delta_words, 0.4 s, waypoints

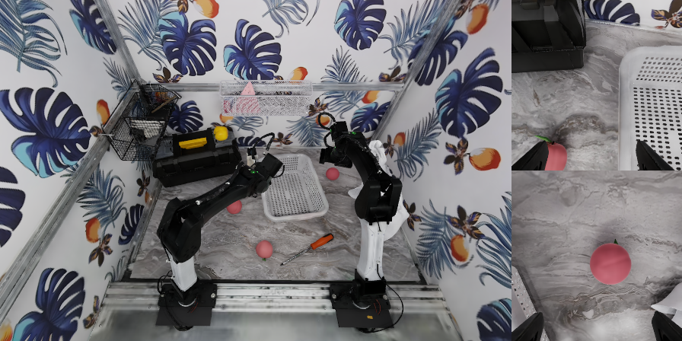R 355 735 655, 14 92 36, 97 -5 -25, 88. L -16 680 538, -15 68 72, 98 1 20, 75. Camera 878, 0 77 64, 100 0 0

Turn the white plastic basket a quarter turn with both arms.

R left 74 up 19 away 1 tipnear 1 ccw 17 tipleft 3 close 11 L right 50 down 50 near 71 tipnear 8 ccw 1 tipleft 8 close 10
